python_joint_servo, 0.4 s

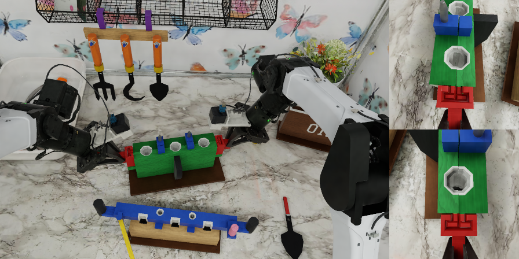R joints 11 130 113 -75 -29 -90, 413 -143 93, -10 49 -87, 99 17 -2, 11. L joints -11 107 72 -36 40 60, 364 130 94, 13 -67 -73, -98 -20 1, 12. Camera 1 -4 698, 59 -7 -80, -3 -100 6
right.servo_j([0.189, 2.276, 1.981, -1.302, -0.508, -1.563])
right.gripper.move(0.011)
left.servo_j([-0.191, 1.861, 1.256, -0.637, 0.693, 1.049])
left.gripper.move(0.012)

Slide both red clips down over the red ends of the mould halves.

right.servo_j([0.191, 2.266, 1.959, -1.277, -0.492, -1.564])
right.gripper.move(0.000)
left.servo_j([-0.194, 1.861, 1.231, -0.610, 0.673, 1.054])
left.gripper.move(0.000)
